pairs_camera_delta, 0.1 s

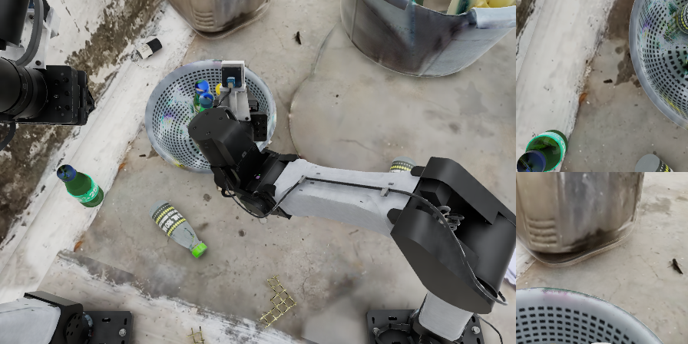R -36 -141 668, 0 -80 61, 100 0 0, 28. L -261 -94 512, -1 -6 100, 100 2 1, 59. Camera 742, 1 -41 -91

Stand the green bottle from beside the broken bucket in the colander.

R: position x=-3 y=+14 z=+27 rotation rx=-1.1 ry=+1.6 rz=-0.8 grip=-6 | L: rotation rx=+0.0 ry=+0.1 rz=+0.0 grip=+1
